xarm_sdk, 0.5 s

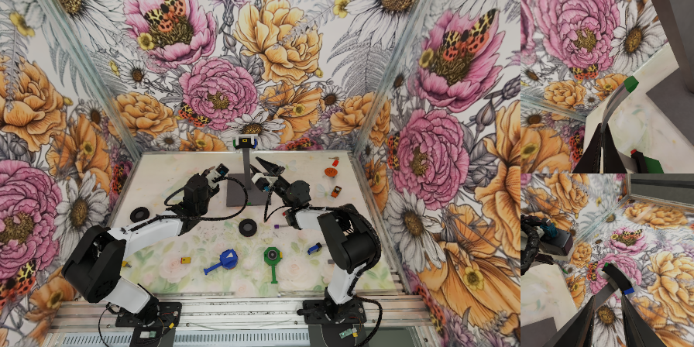R 403 -50 293, 61 72 34, 32 -61 72, 35. L 427 139 220, 98 5 -21, -13 -66 -74, 5. Camera -140 -58 887, 64 -1 -77, -1 -100 0
right.set_servo_cartesian([402.6, -50.4, 292.7, 64.9, -37.3, 155.5])
right.set_gripper_position(312)
left.set_servo_cartesian([426.5, 139.0, 219.6, -105.9, -39.4, -76.9])
left.set_gripper_position(44)

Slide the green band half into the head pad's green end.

right.set_servo_cartesian([402.6, -50.4, 292.6, 65.0, -37.4, 155.4])
left.set_servo_cartesian([466.2, 99.9, 273.7, -84.1, -61.1, -88.5])
left.set_gripper_position(0)
